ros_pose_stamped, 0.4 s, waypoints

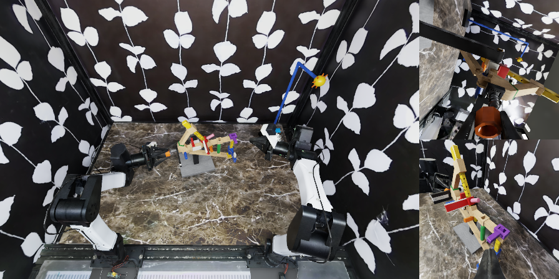R 366 -230 297, 48 86 -19, 88 -46 12, 0. L 364 136 207, 27 -96 0, 33 10 94, 26. Camera -118 -48 892, 64 -1 -77, 0 -100 1
right_pose: {position: {x: 0.3665, y: -0.2297, z: 0.2970}, orientation: {x: -0.641, y: -0.431, z: -0.567, w: 0.287}}
right_gripper: {position: 0.0000}
left_pose: {position: {x: 0.3638, y: 0.1360, z: 0.2065}, orientation: {x: 0.672, y: 0.216, z: -0.024, w: 0.708}}
left_gripper: {position: 0.0263}

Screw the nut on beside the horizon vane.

right_pose: {position: {x: 0.3663, y: -0.2295, z: 0.2973}, orientation: {x: -0.640, y: -0.431, z: -0.567, w: 0.288}}
left_pose: {position: {x: 0.3643, y: 0.1352, z: 0.2110}, orientation: {x: 0.672, y: 0.207, z: -0.014, w: 0.711}}
left_gripper: {position: 0.0000}
